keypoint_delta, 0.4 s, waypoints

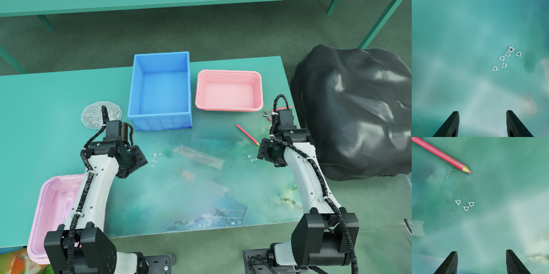R 208 775 303, -3 98 20, 95 9 -31, 50. L -266 776 274, 1 98 20, 84 -11 54, 51. Camera 899, -2 90 44, 100 2 0

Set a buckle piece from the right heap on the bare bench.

R478576555520511474492500439 L519577563476511474521497440
